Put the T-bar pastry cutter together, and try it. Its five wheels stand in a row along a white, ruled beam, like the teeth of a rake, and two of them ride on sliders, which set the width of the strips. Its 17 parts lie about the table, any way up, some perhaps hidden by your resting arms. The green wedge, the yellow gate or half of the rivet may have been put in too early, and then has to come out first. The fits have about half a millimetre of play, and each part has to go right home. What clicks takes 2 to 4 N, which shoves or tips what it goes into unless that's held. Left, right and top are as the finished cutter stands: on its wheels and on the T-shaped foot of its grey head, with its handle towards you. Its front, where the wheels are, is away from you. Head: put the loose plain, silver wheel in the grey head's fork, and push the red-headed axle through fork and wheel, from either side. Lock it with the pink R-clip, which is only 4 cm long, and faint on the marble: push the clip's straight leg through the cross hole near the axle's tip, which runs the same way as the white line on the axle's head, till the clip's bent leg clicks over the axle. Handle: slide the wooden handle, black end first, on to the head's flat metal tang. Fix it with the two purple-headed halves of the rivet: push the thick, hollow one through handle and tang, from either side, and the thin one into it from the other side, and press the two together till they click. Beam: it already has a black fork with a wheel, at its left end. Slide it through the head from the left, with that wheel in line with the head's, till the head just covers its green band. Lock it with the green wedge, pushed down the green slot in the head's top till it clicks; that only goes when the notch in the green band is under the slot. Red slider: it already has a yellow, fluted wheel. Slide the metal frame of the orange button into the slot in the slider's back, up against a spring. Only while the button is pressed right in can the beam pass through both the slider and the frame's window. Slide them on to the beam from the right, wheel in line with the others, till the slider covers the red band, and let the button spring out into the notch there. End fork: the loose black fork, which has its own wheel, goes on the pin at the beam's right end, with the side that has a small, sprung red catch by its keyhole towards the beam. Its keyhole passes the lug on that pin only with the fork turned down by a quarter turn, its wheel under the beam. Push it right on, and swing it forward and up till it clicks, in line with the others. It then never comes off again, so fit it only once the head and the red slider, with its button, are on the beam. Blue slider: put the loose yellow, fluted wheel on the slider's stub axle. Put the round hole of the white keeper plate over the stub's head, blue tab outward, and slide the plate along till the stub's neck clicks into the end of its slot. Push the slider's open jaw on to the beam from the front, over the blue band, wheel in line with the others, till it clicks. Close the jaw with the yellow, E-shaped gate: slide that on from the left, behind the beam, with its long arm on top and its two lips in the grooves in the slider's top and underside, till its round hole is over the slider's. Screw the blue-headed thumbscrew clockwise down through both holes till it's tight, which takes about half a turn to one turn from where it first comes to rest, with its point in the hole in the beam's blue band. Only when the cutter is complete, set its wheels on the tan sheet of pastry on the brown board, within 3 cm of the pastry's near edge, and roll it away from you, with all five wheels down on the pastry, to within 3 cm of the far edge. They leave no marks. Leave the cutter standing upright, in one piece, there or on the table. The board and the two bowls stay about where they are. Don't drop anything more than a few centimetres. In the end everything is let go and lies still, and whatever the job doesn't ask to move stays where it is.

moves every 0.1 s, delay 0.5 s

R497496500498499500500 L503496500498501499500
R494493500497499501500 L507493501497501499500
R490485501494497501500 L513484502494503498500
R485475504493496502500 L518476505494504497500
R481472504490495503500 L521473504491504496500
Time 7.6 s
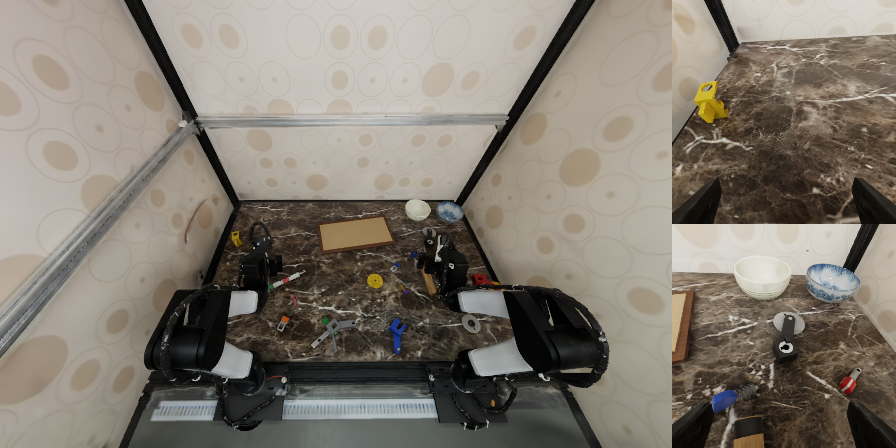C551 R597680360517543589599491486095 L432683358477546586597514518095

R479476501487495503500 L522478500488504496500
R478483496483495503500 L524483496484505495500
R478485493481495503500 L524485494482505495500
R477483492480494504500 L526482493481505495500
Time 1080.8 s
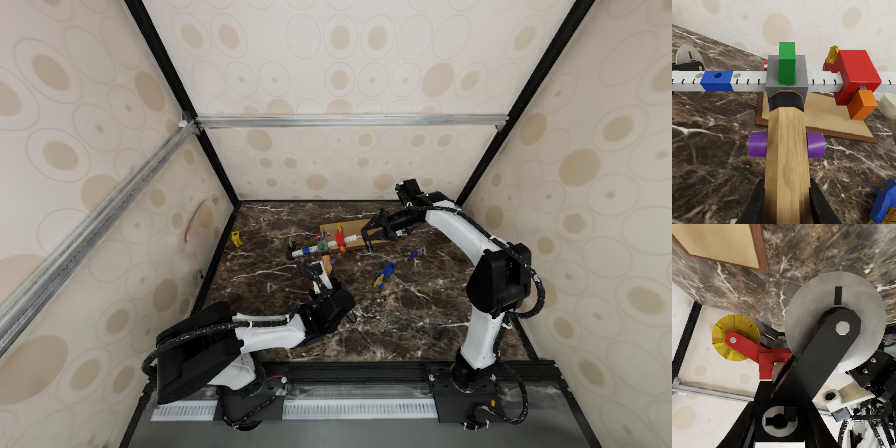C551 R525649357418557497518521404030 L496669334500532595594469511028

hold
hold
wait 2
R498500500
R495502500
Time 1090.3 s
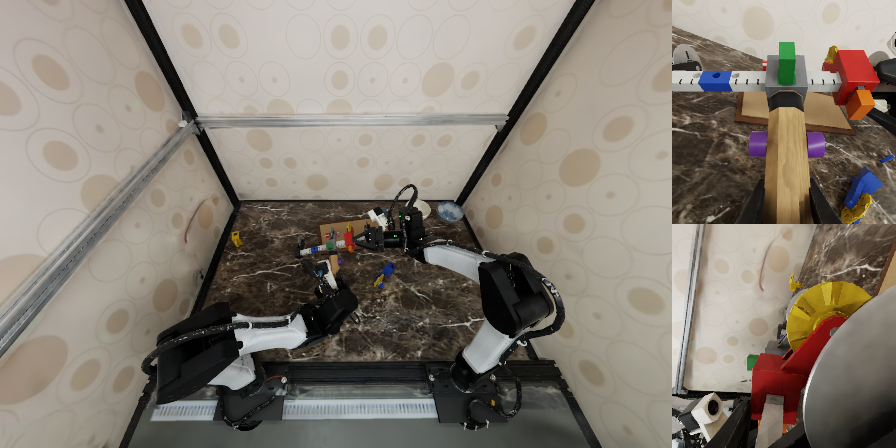C551 R517654354404524511527591533041 L502667333508532595594465503028

R507494508502504500500 L479508502500492504490
R507494508502504500500 L480508502500492504490
R506494507502503500500 L480507502500492504490
R506494507502503500500 L480507502500492504490
R505494506501503500500 L480507502500492504490
R503494504 L480507502500492504490
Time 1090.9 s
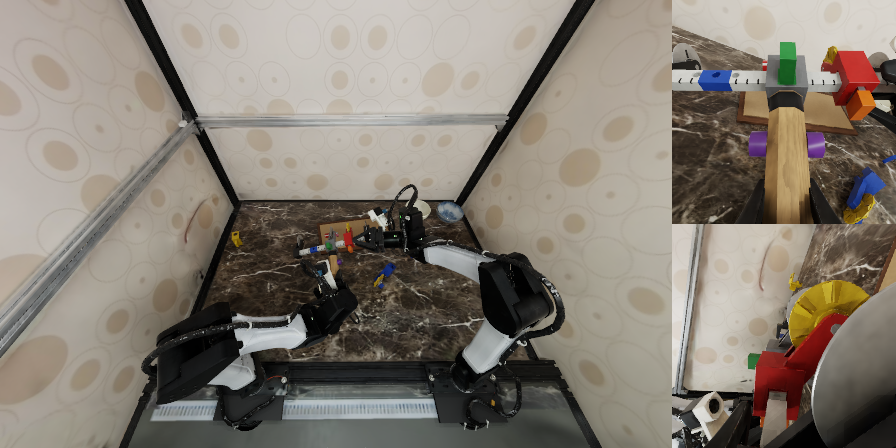C551 R517654354404524511527591533041 L501667333508532594594466504028

R503494504 L480507502500492504490
R503494504 L481507501500493504490
R503495504 L485507500500494503490
R503495504 L491504499500497502490
R502495504 L495502499
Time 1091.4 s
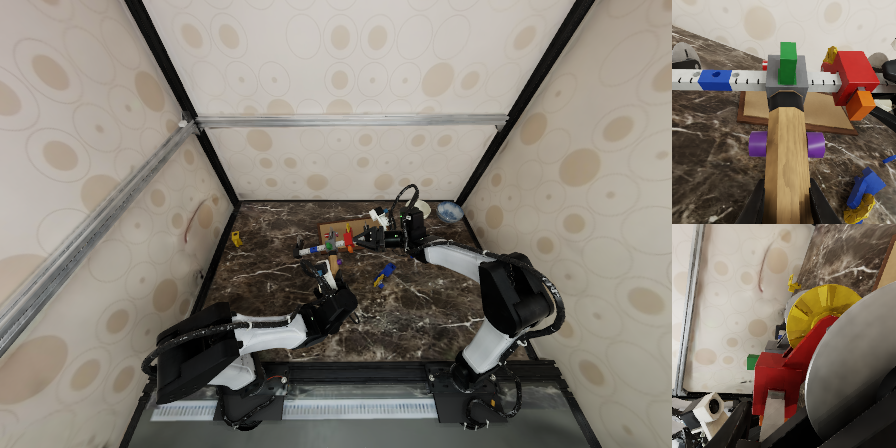C551 R518654355404524511527591533041 L501667333507532595594466504028

R503494504 L496502499
R503495504 L496502500
R502494504 L497501500
R503495504 L497501500
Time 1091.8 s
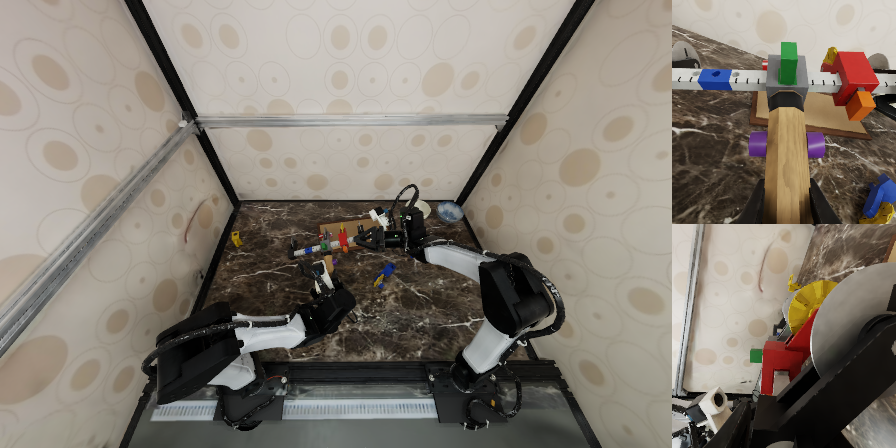C551 R518654355404524511527591533041 L497669334502532595594468509028

R503495504 L497501500
R503494504 L497501500
R503494504 L497501500
R503495504 L497501500
R503494504 L497501500
R503495504 L497501500
R503494504 L498500500
R503495504
R503494504
R503494504
R503494504
R503494504
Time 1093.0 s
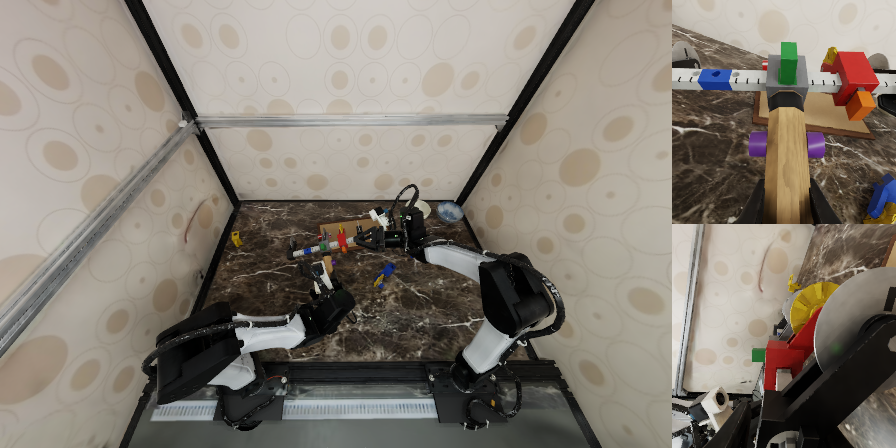C551 R518654355404524511527591533041 L496669334501532595595469509028

R502494504
R502495504
R502494503
R501494502
R501494502
R501494502
R501494502
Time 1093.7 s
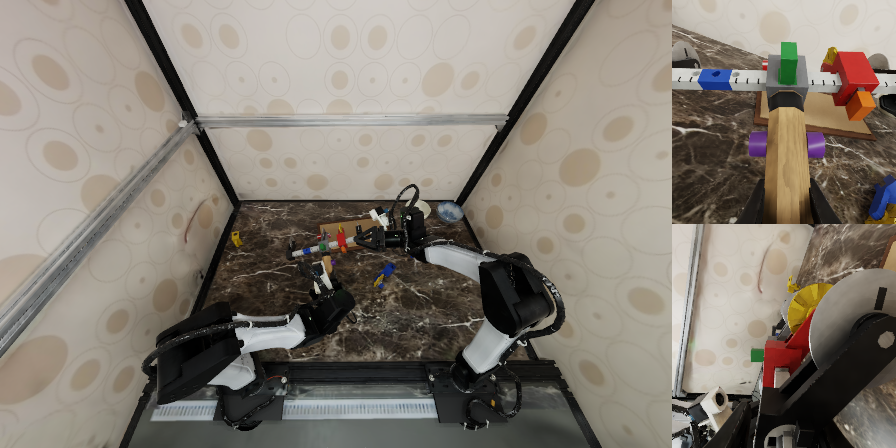C551 R518654355404525512527591532041 L496669334501532595595469510028

R507493501
R512491500
R521489498
R526487494
R531487489501499500509
R534489487500498500509
R532493484498502495505
R529498482495507490500
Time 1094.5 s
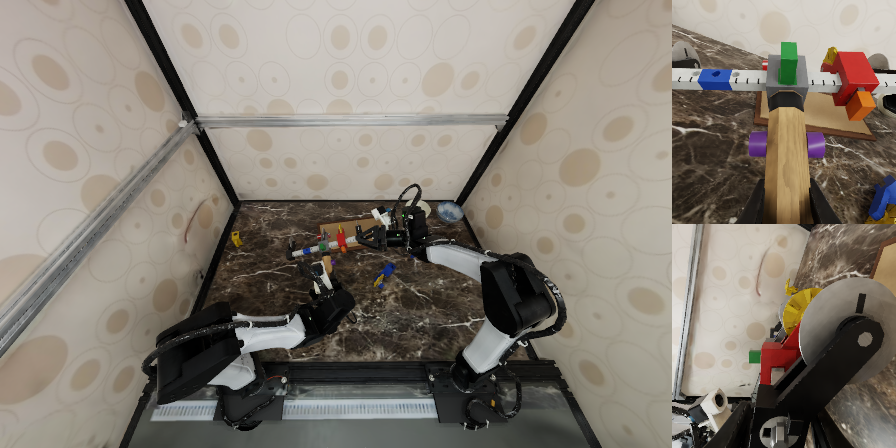C551 R522653357404525515529590531041 L496669334501532595595469510028

R521503481493510486500
R517508484492514483500
R514515489490516482500
R512519490489518481500
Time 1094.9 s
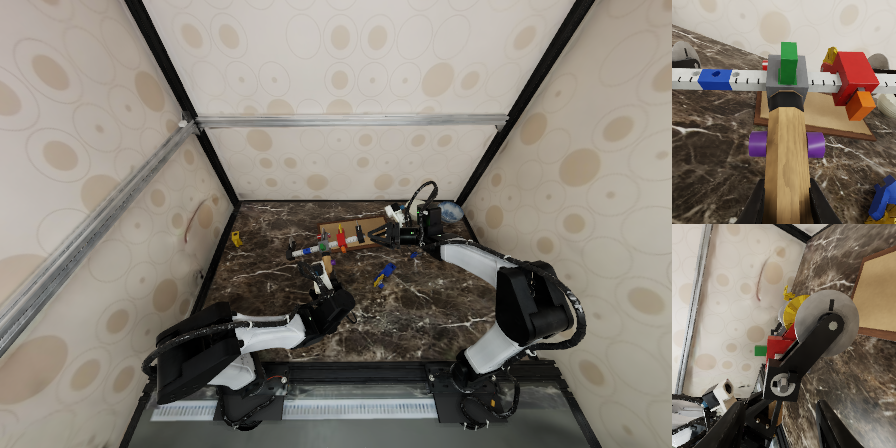C551 R533649357405526519531590532049 L496669334501532595595469510028

R509520491489518480500
R509519491489519480500
R510518492489520480500
R511516494490521481500
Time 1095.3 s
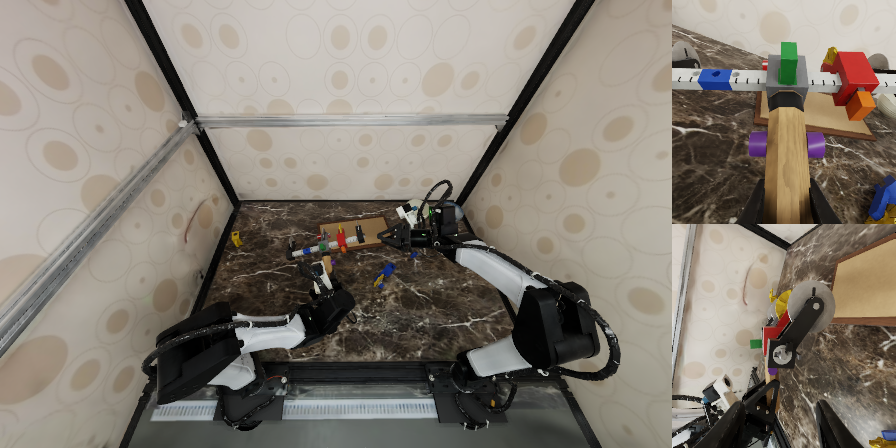C551 R539648352413539529546586524049 L496669334501532595595469510028

R510514495491521481500
R510511496492521481500
R510508498493522481500
R511506499494522481500
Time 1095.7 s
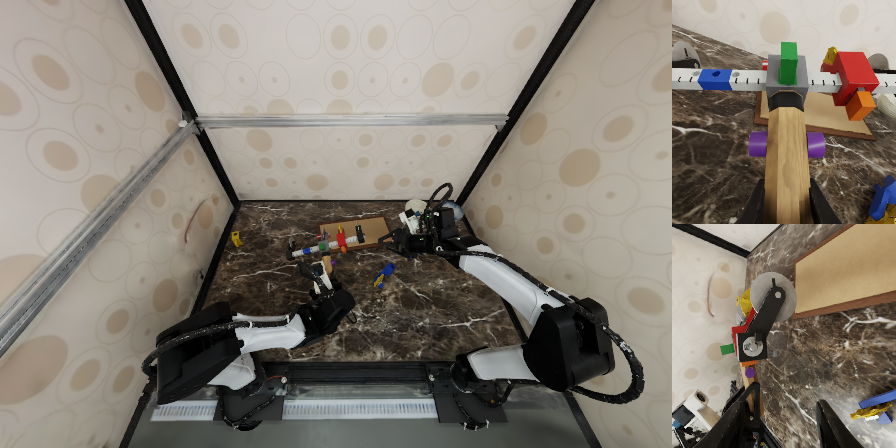C551 R541653349427557537564577507049 L496669334501532595595469510028

R511508499494522481500
R512512498493523480500
R512517498492523480500
R512519497491523479500
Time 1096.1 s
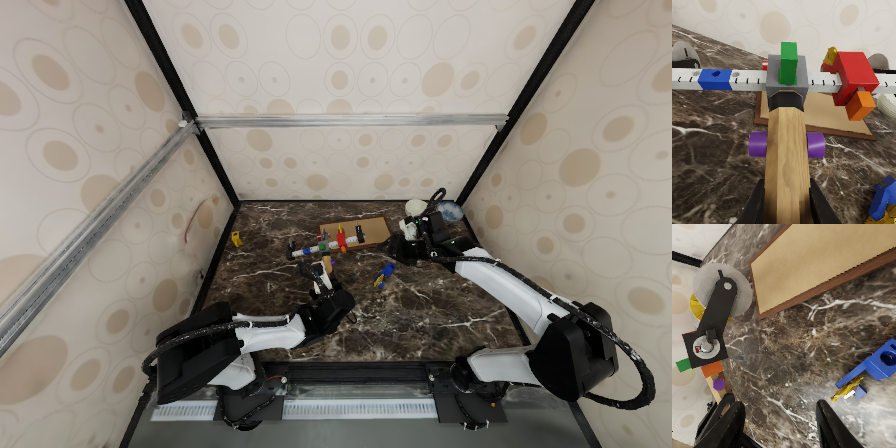C551 R542658346446573542577563489049 L496669334501532595595469510028

R513518497492523479500
R513517497492523479500
R514518496493523479500
R515519495493523478500
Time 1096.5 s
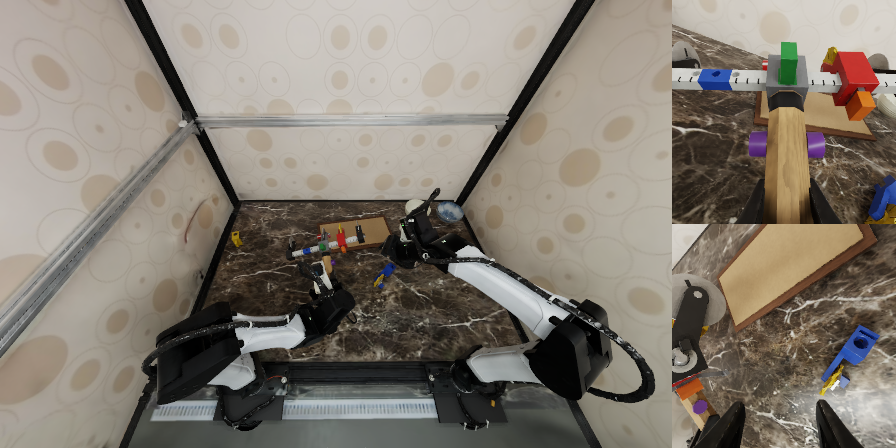C551 R542660345467583545583548472049 L496669334501532595595469510028

R516521495493522478500
R516522495493522478500
R517523496494518481500
R517521497496515484500
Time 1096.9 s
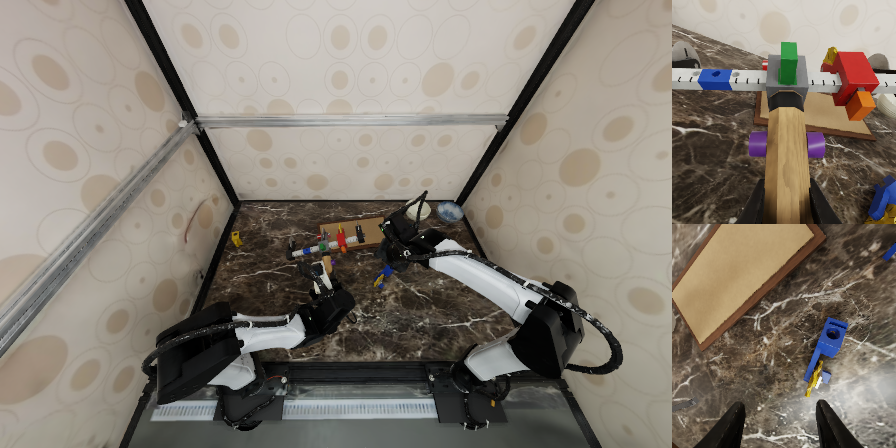C551 R543665345491591541583529453049 L496669334501532595595469510028

R517518497497511486500
R513514499499508488500
R511511500499506490500
R509509500499505491500
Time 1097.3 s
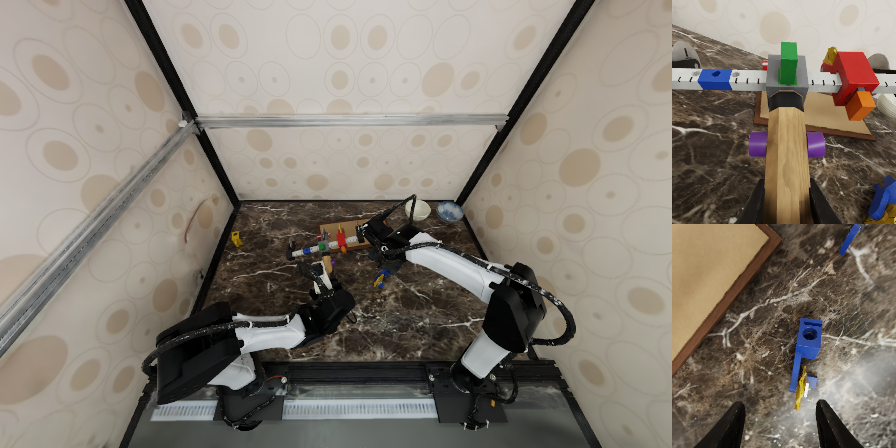C551 R544673345514593534577511437049 L496669334501532595595469510028

R508505500499504492500
R508505501500503493500
R509506501500502494500
R510508501500502494500
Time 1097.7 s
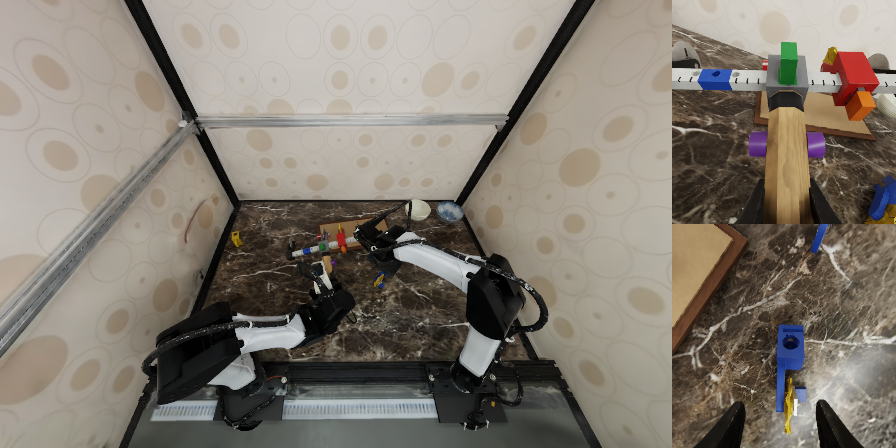C551 R547678344524592530572504430049 L496669334501532595595469510028

R509510501500501494500
R509510500499501494500
R510509499499501494500
R510507499499501494500
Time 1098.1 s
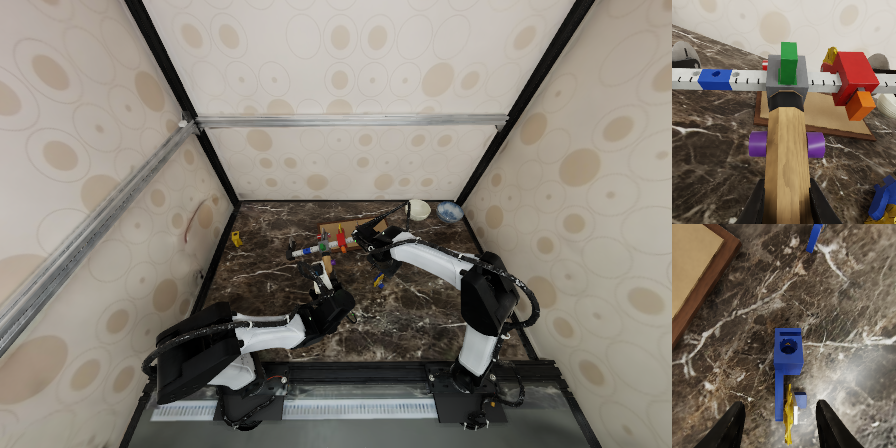C551 R547680345526592529570502429049 L496669334501532595595469510028

R510506498499501494500
R510506498499501494500
R509505498499501494500
R509505498499501494500
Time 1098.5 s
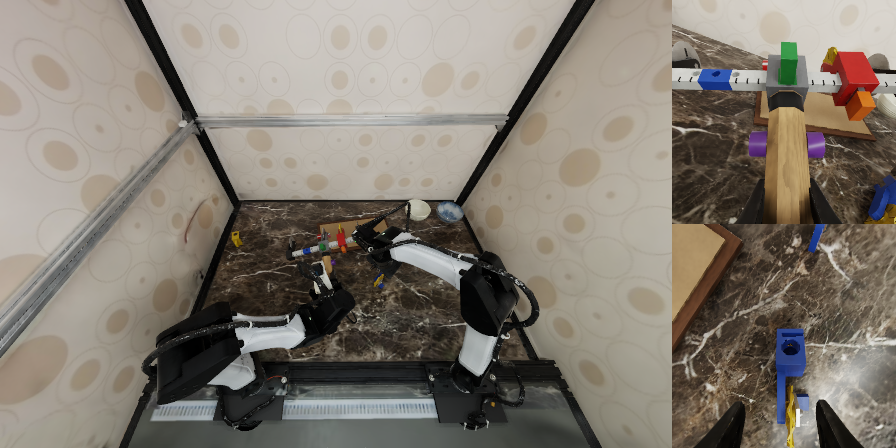C551 R547680345526592530570503429049 L496669334501532595595469510028

R509505498499501494500
R509505498499501494500
R509505498499501494500
R509505499499501494500
R509505498498501494500
R507504497498501495500
R507502497498501496500
R506501497499501497500
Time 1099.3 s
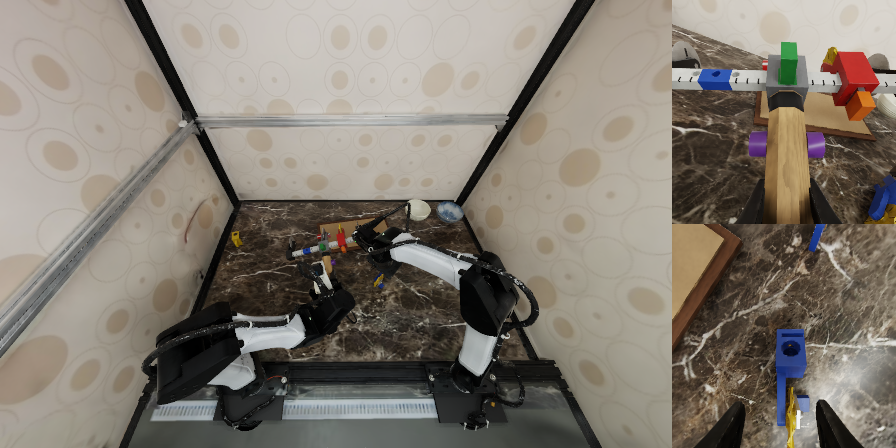C551 R547681345526592530570503429049 L496669334501532595595469510028

R506501498499501497500
R506501497499501497500
R505501498499501497500
R505501497499501497500
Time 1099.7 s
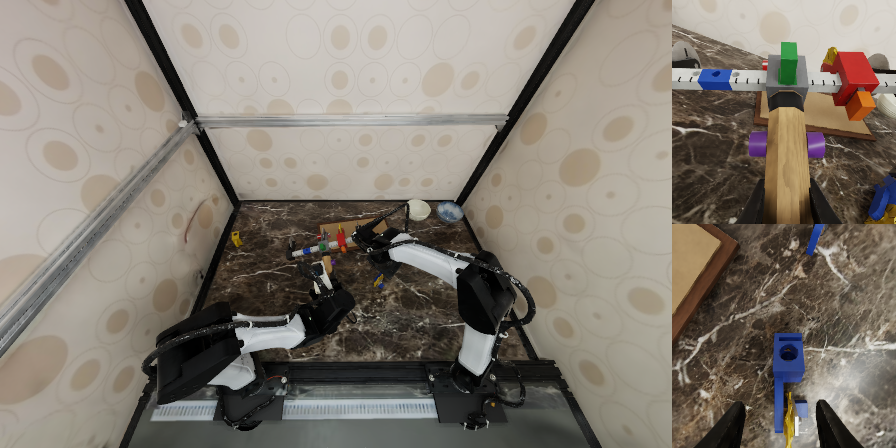C551 R548682346528591530570501429049 L496669334501532595595469510028

R505501497499501497500
R505501497498501497500
R505501497498501497500
R505501497498501497500
R505501498499501497500
R504501498
R504501498
R503500499
R503501498
R503500498
R503501498
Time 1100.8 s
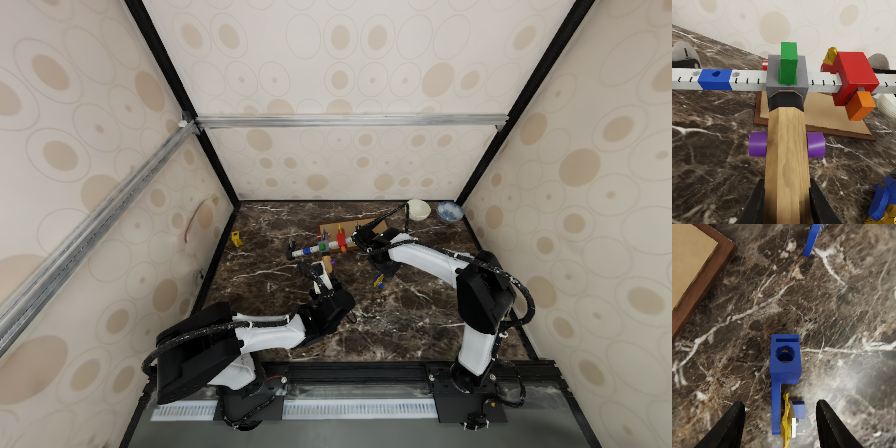C551 R549682345530591529570500429049 L496669334501532595595469510028

R503501498
R503501498
R503500498
R503501498
R502501498
R502501499
R502501499
R504508501499500500500
R506514503
R506516504
R503516505501499501500
R501514505
R503515504
R504513504 L501498500
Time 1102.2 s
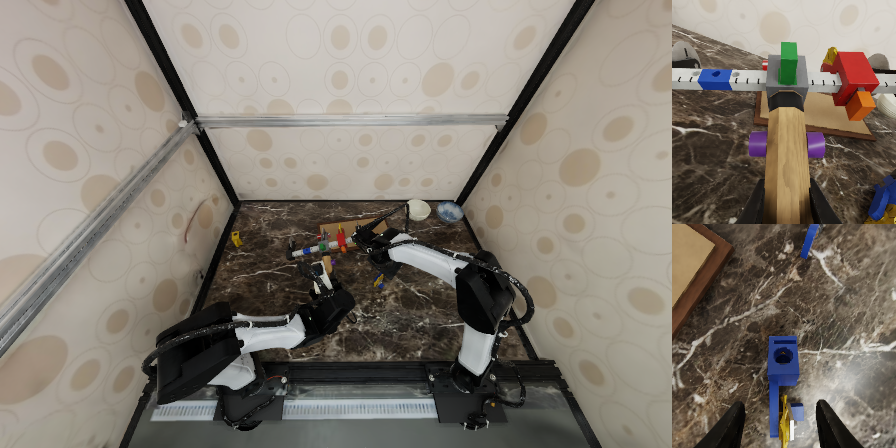C551 R550683345531591529569499428049 L496669334501532595595469510028

R505514503499499500500 L501497501
R506513501 L501497501501499497490
R507514500 L501497501501499497490
R508515500497499499500 L502496501502499496490
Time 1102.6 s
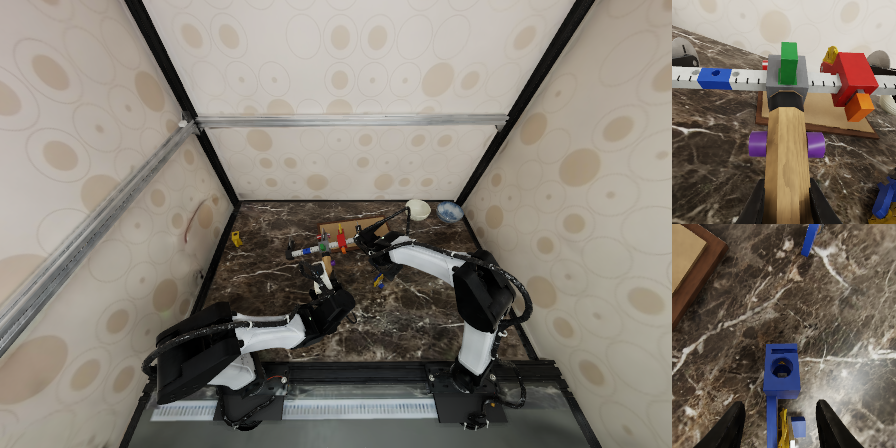C551 R551687347530591531569502428049 L496670333500533595595471510028

R508514499497499499500 L502496501502499496490
R507512497496500498500 L502495501502499496490
R506510496496500498500 L502494501502499495490
R506510496496500498500 L502494502502499495490
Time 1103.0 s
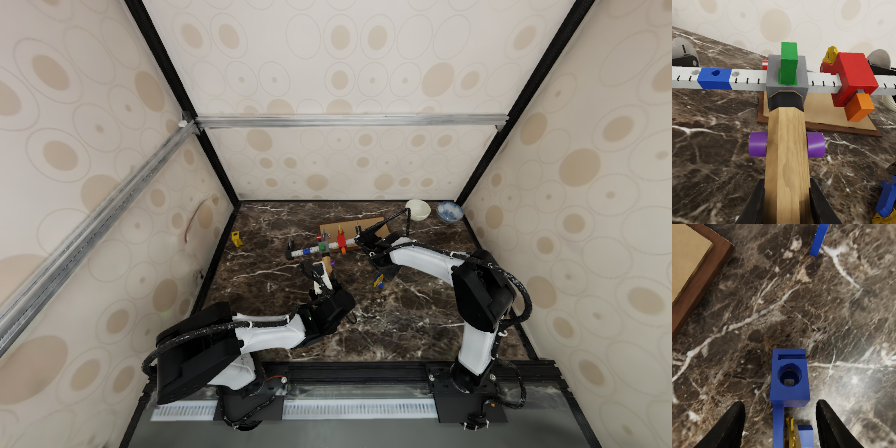C551 R550688348528590533570504429049 L496670333500533594596473509028

R506509496496500498500 L502494502502499495490
R506509496496500498500 L502494502502499495490
R506509496496500498500 L502494501502499495490
R506509496496500498500 L502494501502499495490
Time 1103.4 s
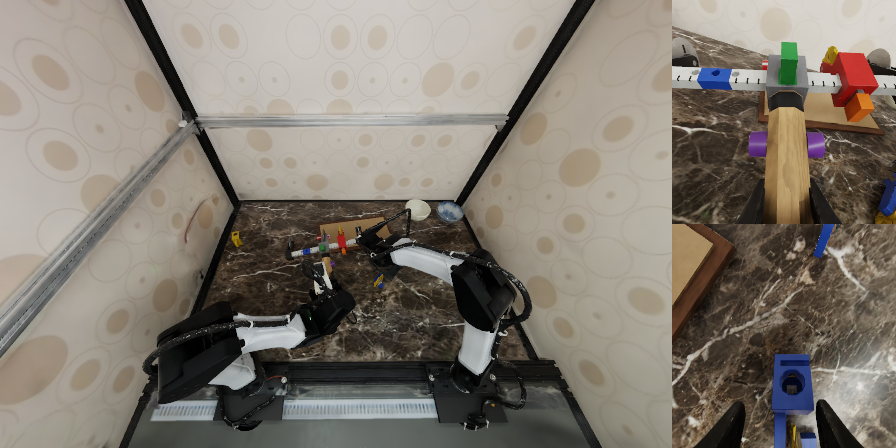C551 R551689349527590534570505429049 L495671333500534594596474509028

R506509496496500498500 L502494501502499495490
R506508496496500498500 L502493502503499494490
R505507496496500499500 L503492502503499493490
R504506496497500499500 L503492502503499493490
R503505496 L503491502503498493490
R503505495 L503491502503498493490
R503505495 L503491502503498493490
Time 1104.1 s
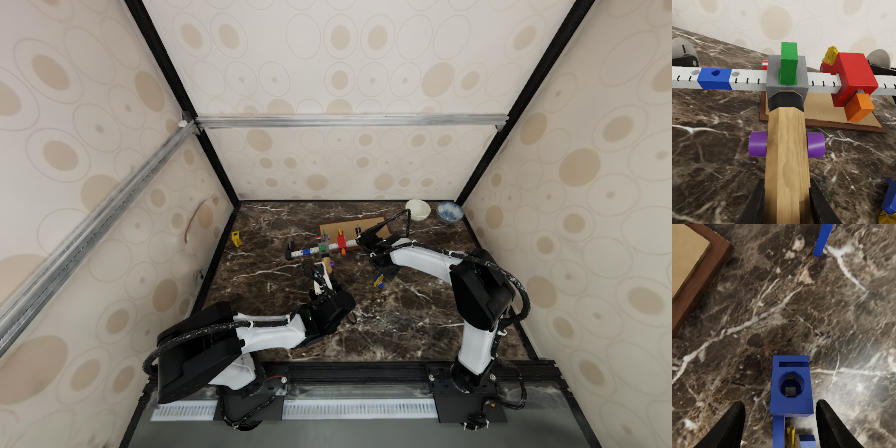C551 R551690349528590533570504429049 L495671333500534594597476509028

R502504496 L503491503503498492490
R502504496 L503491503504498492490
R502504496 L503490503504498492490
R502504496 L503490503504498492490
R502504496 L503490503504498492490
R502504496 L503490503504498492490
R502504496 L503490503504498492490
R502503496 L503490503504498492490
R502504496 L503490503504498492490
R502503496 L503490503503498493490
R502503496 L502490503503498493490
R502503496 L502490503503498493490
R503503495497500499460 L502491502503498494490
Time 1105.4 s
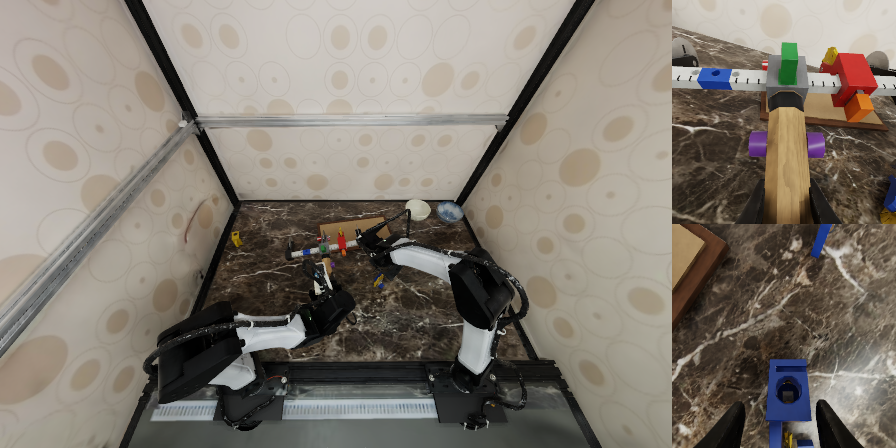C551 R552690349529590532570503429049 L495672333500535594597476509028

R503503495497500499460 L503491502503498494490
R503504495497500499471 L502491502503498494490
R503503495497500499472 L501491503503498495490
R503503495497500499472 L501491503503498495490
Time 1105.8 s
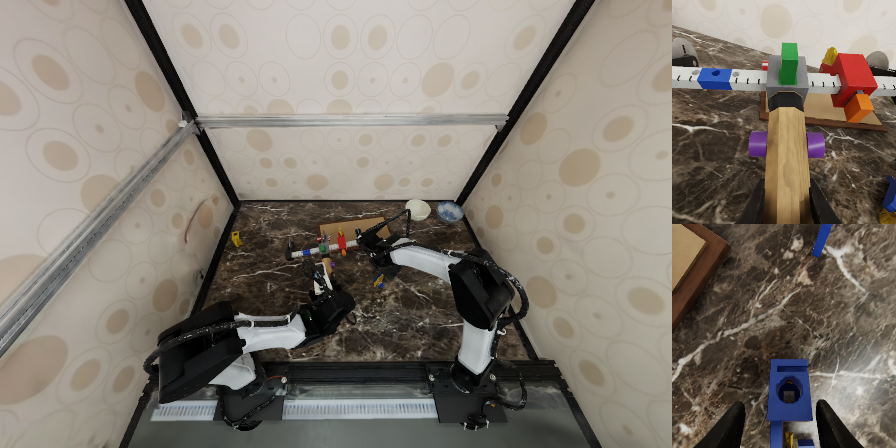C551 R552690349528590532570504429049 L495672333500535594596475509028

R503503495497500499472 L502491502503498495490
R503503495 L502491502503498495490
R503503495 L501491502503498495490
R503503495 L501491503503498495490
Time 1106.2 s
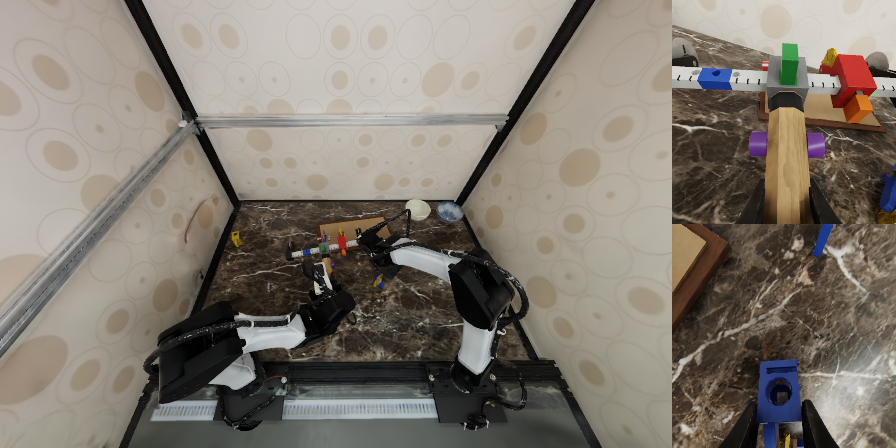C551 R552690349528590532570504429029 L495672333500534594596474509028

R503503495 L501492503503498495490
R503503495 L501492503503498495490
R503503495 L501491502503498495490
R502503495 L501491502503498495490
R502503495 L501491502503498495490
R502503495 L501491502503498495490
R502503495 L501491502503498495490
R502503495 L501491503503498495490
R502503496 L501491503503498495490
R502503496 L501492503503498495490
R502496496 L501492502503498495490
R502489496 L501492502503498495490
R502483496 L501492502503498495490
R502477500 L501491502503498495490
R500472504503500500490 L501491502503498495490
R499467507505500501490 L500492502503498496490
R498471509506500501490 L500492502502498497490
R497474510508500502490 L499493502502498498490
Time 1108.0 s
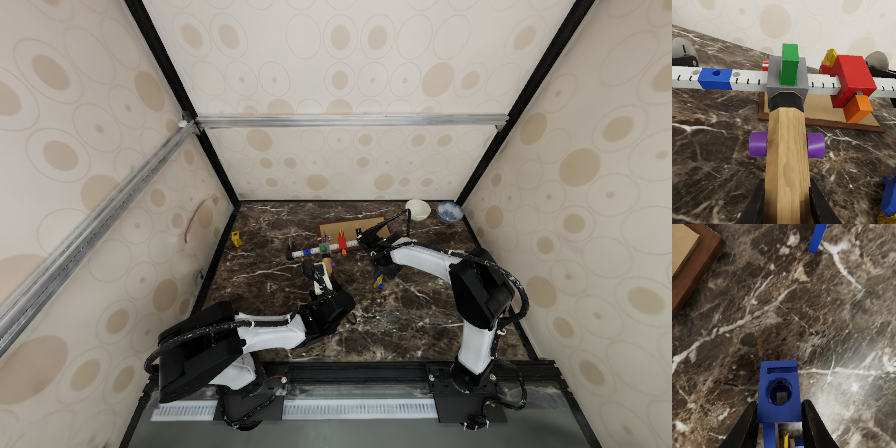C551 R552690347529592528570500429029 L496672333501534594596474509028

R496477511509500503490 L499494502
R495478512509500503490 L499494502
R493479513510500503490 L499494501
R491480514510499504490 L500495501
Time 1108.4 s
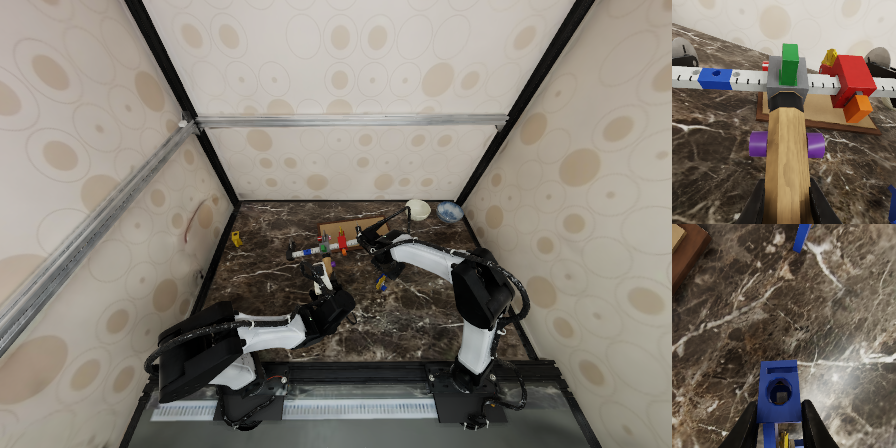C551 R553687345531592523570494429029 L496671333501533594595471509028

R491480514510499504490 L500495501
R491480514510499504490 L500495501
R491480514510499504490 L500495501
R491479514510499504490 L500495502
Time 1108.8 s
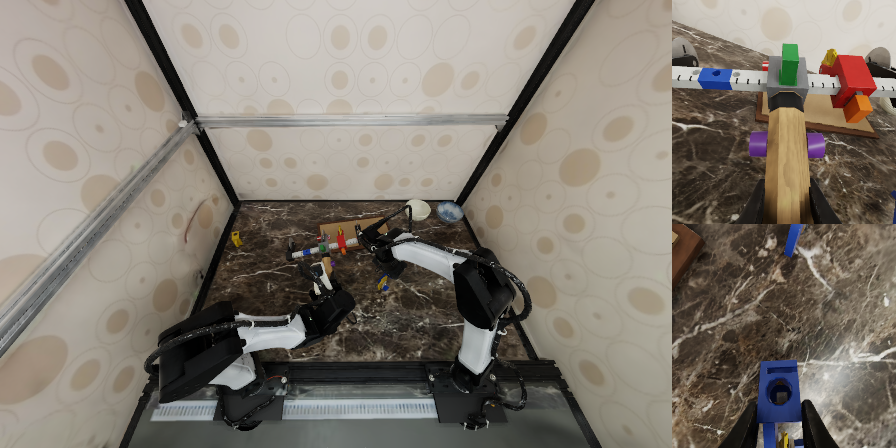C551 R555686344532592522570493428029 L496671333501533594595469510028

R491480514510499504490 L499495502
R491480514510499504490 L499495502
R491482513510500503490 L501497501
R491482513510500503490 L502498500
R491482514510500503490 L502498500
R489482516511499504490 L500508498496504508490
R488483518512499505490 L499519495493506514490
R488483518512499505490 L500526494490507518490
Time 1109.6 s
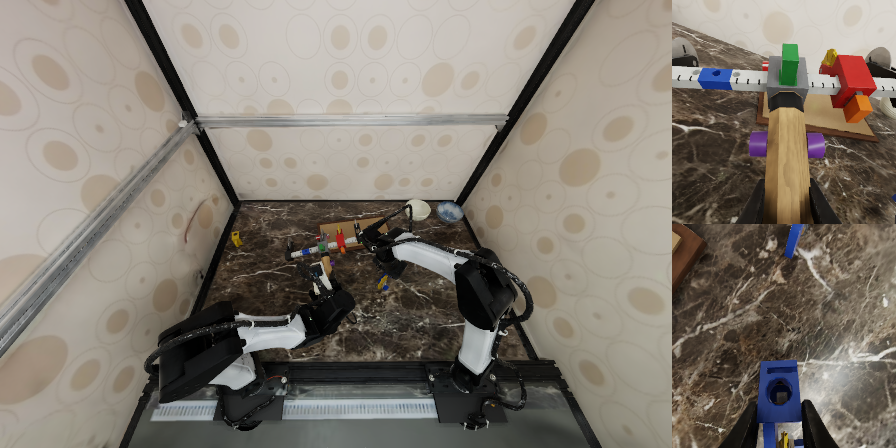C551 R555686345532592522570493429029 L495670334499532595594468511028

R488482518512500505490 L500528493489508519490
R487482519512500505490 L500529493489508520490
R500500500500500500490 L500529493489508520490
L500529493489508520490
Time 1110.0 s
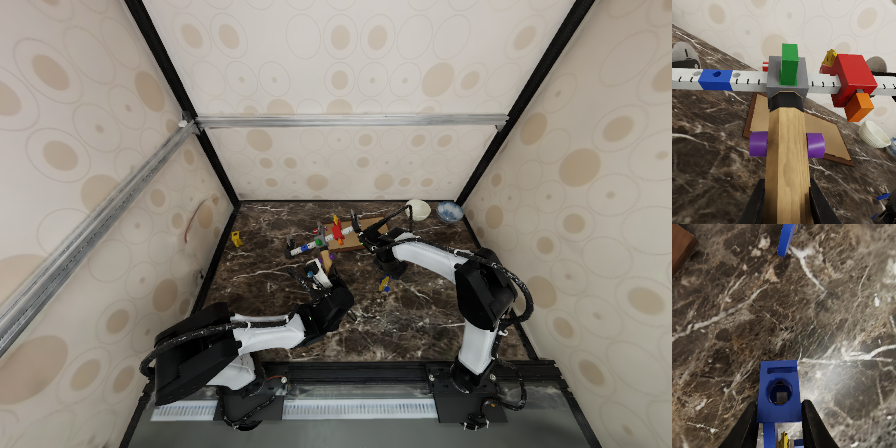C551 R555686343533592520570491429029 L496662335498523597587453513028

R498499502 L500530493489508520490
R492494508505499503490 L500530493489508520490
R488490513508499504490 L500530494489509520490
R490493511507499503490 L500530494489509520490
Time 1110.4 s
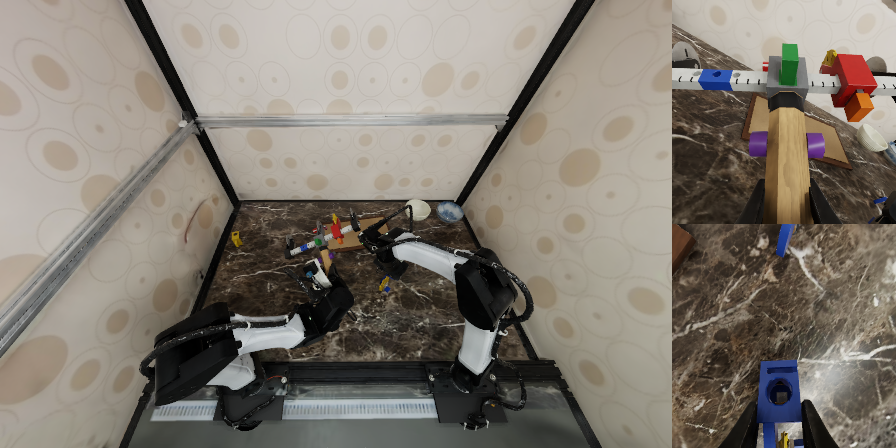C551 R556686343534592519569490429029 L496662335498522597587452513028

R496497506503500501490 L501530493489509520490
R499499503502500500490 L501531493488509521490
R497498505503500501490 L501531493488509521490
R493495508505499503490 L500531493488509521490
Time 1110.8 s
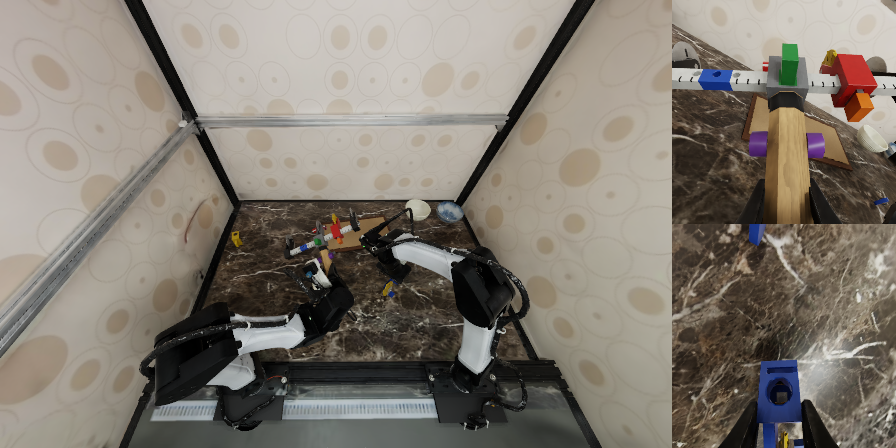C551 R559688339537592512568482429029 L496662336498522598587452513028

R490493512507499504490 L501531493488509521490
R489493513508499504490 L501531493488509521490
R489493513508499504490 L501531493488509521490
R489493513508499504490 L501531493488509521490
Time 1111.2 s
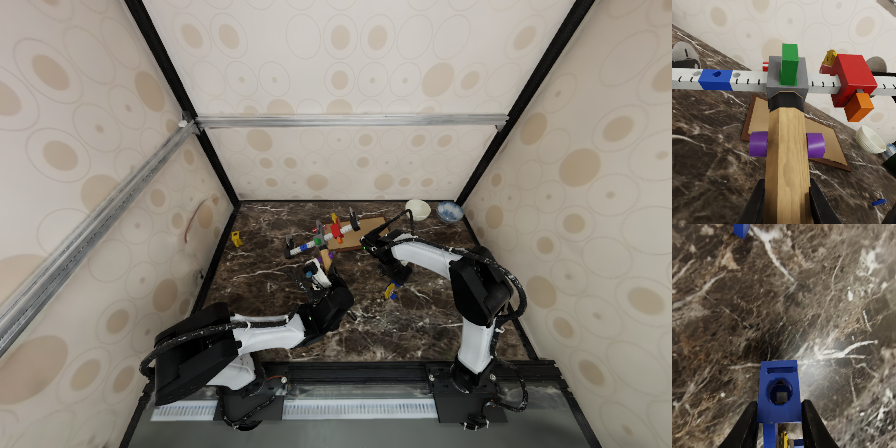C551 R561690337540591507567476430029 L496661336498522598586451513028

R489493513508499504490 L501531493488509521490
R489493513508499504490 L501531493488509521490
R489493513508499504490 L501529493489508519490
R490493513508499504490 L500526493490507516490
R491493513508499504490 L499524494491506514490
R491494512507499503490 L499523495492505513490
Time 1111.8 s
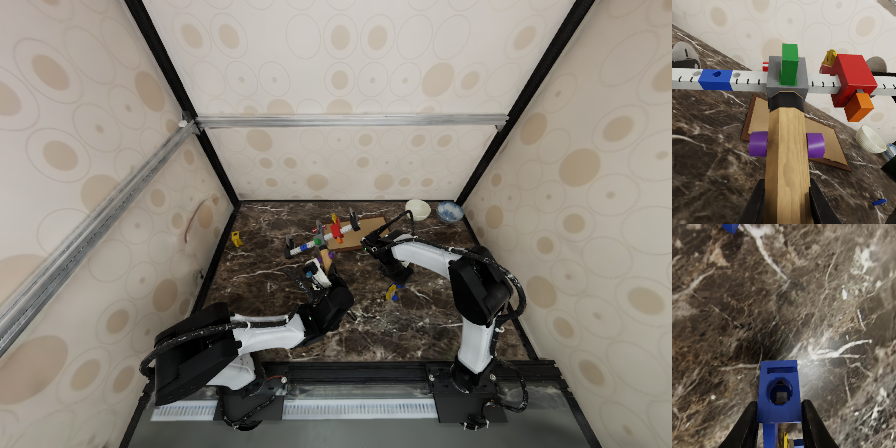C551 R562690337540591506567476430028 L496662336498522597587452513028

R492494510506499503490 L499522495492505513490
R493494509506499503490 L498522495492505512490
R493493509506499503490 L498522495492504512490
R493493509506499503490 L498522495492504512490
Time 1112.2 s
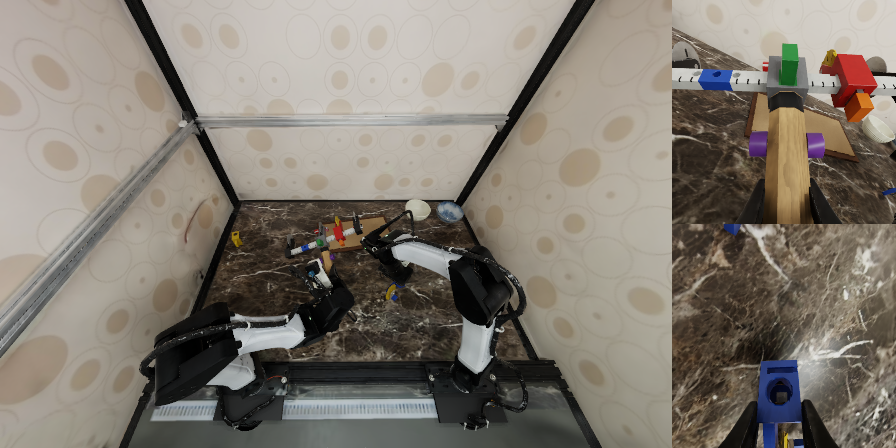C551 R561690337540592508567477429028 L496664335499525597590458511028

R494494508505499502490 L498522495492504512490
R494494508505499502490 L498521495493504512490
R494493508505499502490 L498521495493504511490
R494493508505499502490 L498521495493504511490
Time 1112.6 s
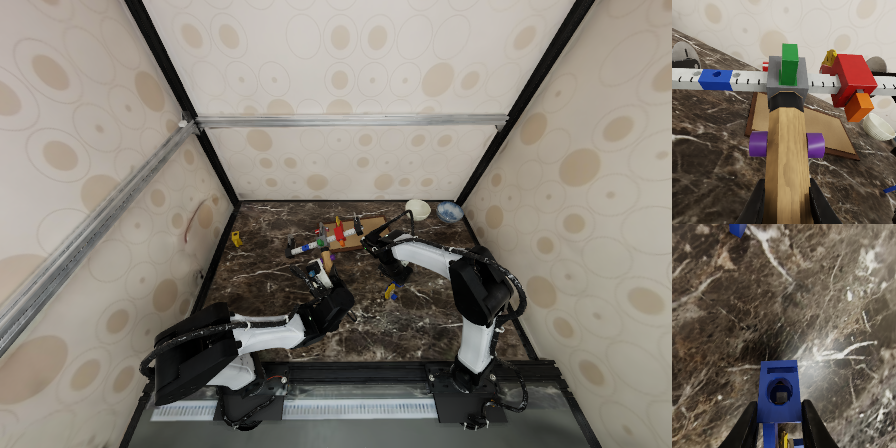C551 R561690338539592509567478429028 L497664335500525597590458511028

R494493507505499502490 L498521495493504511490
R494493507505499502490 L498521495493504511490
R494494508505499502490 L498521495493504511490
R494494508505499502490 L498520495493504511490
R494493507505499502490 L497519496494503510490
R494493507505499502490 L496514497495502507490
R494493507505499502490 L496511497497501505490
R494493507505499502490 L496509497497500504490
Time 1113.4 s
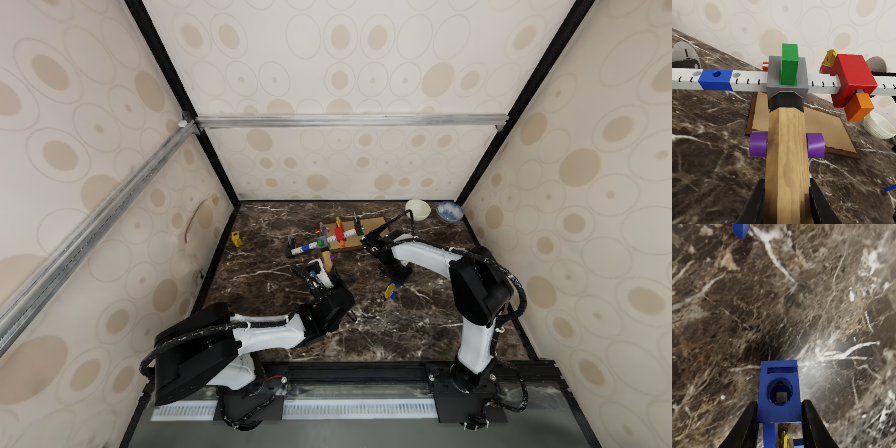C551 R561690338539592509567479429028 L497664335500526597591460510028

R494493507505499502490 L495508497498500504490
R495494506504499502490 L495508498498500504490
R497494504 L495507498498500504490
R499495503 L496507498498500503490
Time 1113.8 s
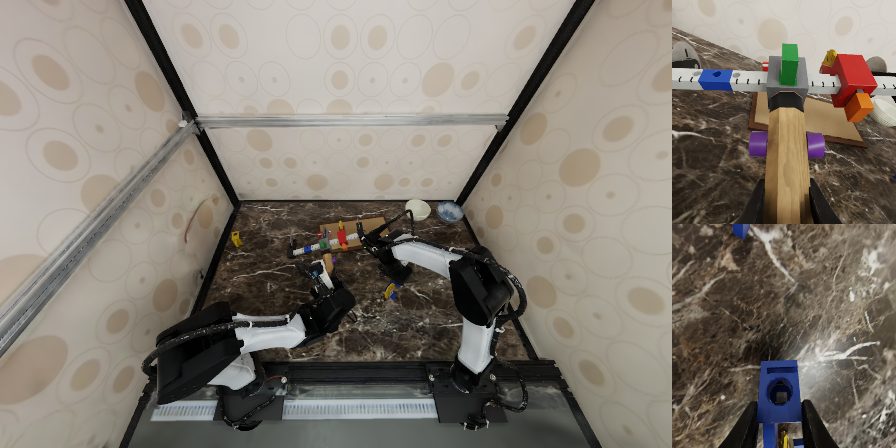C551 R561690338539592509567479429028 L497667334502529596593465509028

R500496501 L496507498498499503490
R501496501 L496507498498499503490
R501496501 L495507498498499503490
R501496501 L495506498498499503490
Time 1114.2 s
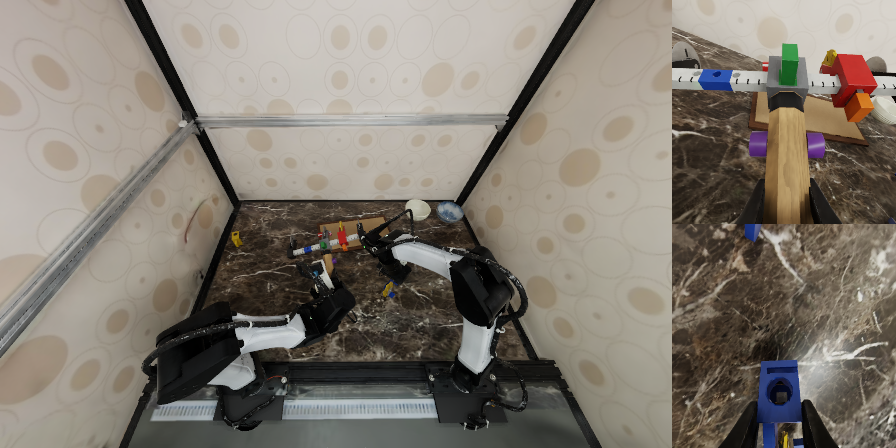C551 R559689340537592512568482429028 L497667334502530595594466509028

R501496501 L496506498498499503490
R501496501 L496506498
R501496501 L496505498
R501496500 L496504499
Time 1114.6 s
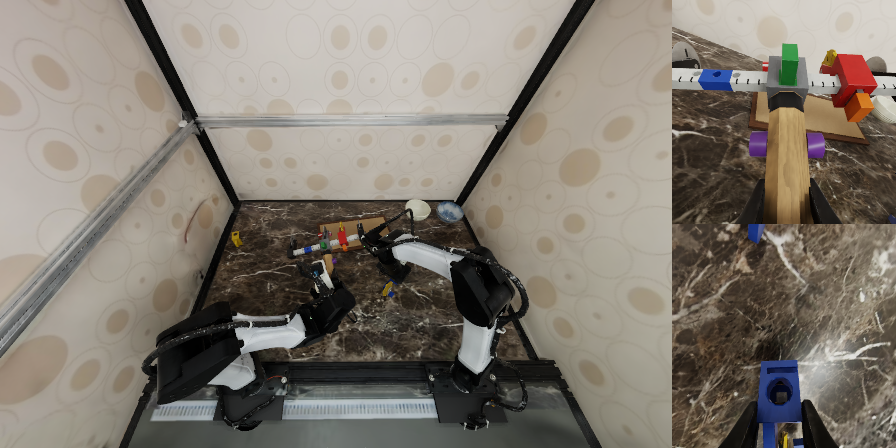C551 R559689340537592513568483429028 L497668334502530595594466509028

R502497499 L496504499
R502499498 L496504499
R502494498 L496504499
R502490498 L497504499
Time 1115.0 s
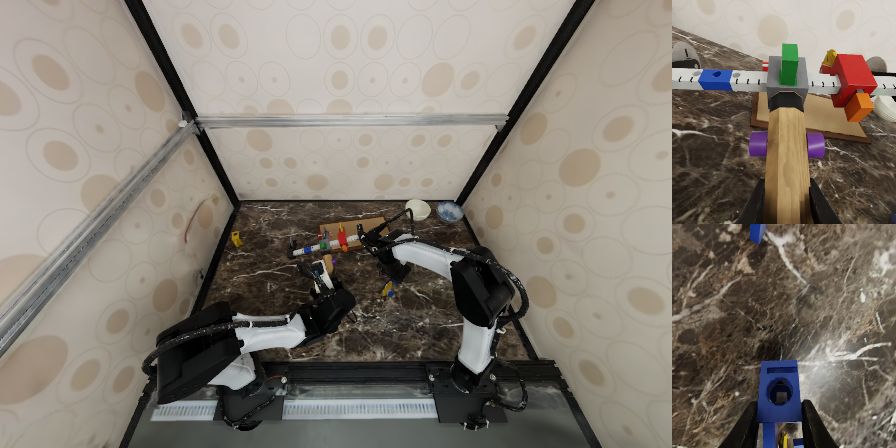C551 R559689340536592513568483429028 L497668334501531595594467509028

R502485498 L497504499
R503483496 L497504499
R504483495 L497504499
R505484494498500498490 L497504499
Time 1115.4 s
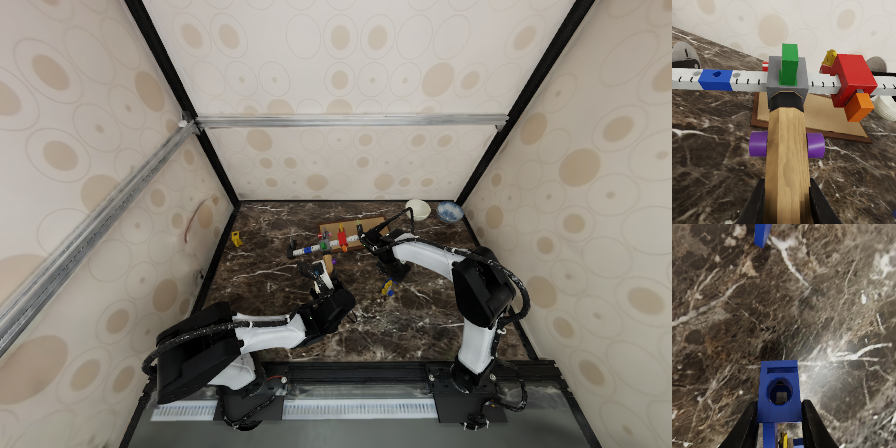C551 R559688341536592514568484429028 L497668334501531595594468509028

R505490494497501497490 L497504499
R504495494497501497490 L497503499
R504499495497500498490 L498502499
R504502495498500498490 L498501499
